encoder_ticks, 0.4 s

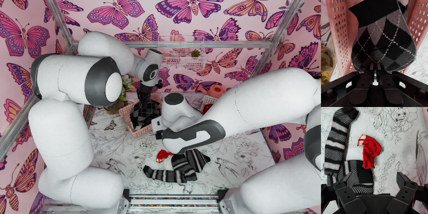R joints 22 -6 31 -154 5 148 -99, 258 15 139, 0 0 -100, 98 20 0, 78. L joints -10 17 -9 -118 15 115 -22, 492 179 158, -23 27 -93, -77 -64 0, 4. Camera -136 61 890, 64 1 -77, 1 -100 0
2294,1979,2395,297,2108,3737,923,78,1936,2237,1941,706,2214,3360,1793,4

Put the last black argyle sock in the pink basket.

2299,2115,2408,328,1955,3821,1028,78,1935,2284,1948,713,2233,3406,1787,0
